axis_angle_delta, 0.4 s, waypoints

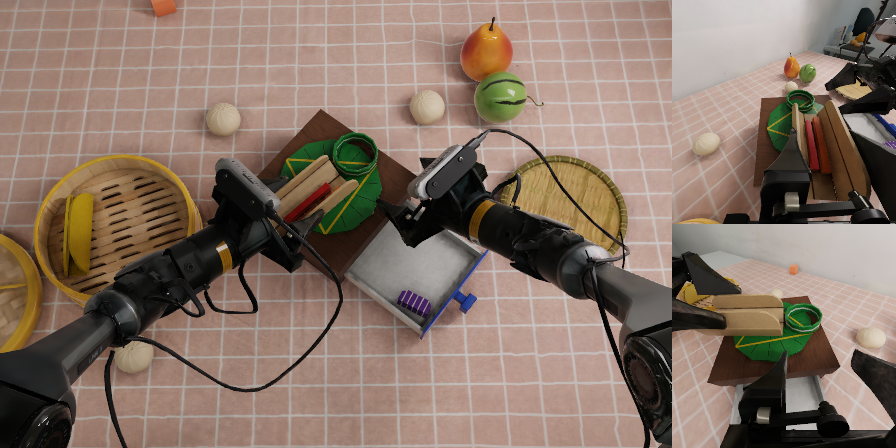R 409 -92 100, 61 59 -53, 67 -74 -4, 81. L 380 53 133, 61 -67 -43, -74 -67 0, 60. Camera 16 7 941, 38 0 -93, -5 -100 -2

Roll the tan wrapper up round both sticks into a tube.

right position: 1.0 1.6 2.6; rotation: 0.39 -0.67 0.64 10.5; gripper: 8.1
left position: 0.0 0.0 0.0; rotation: -0.05 0.35 -0.94 0.3; gripper: 6.0
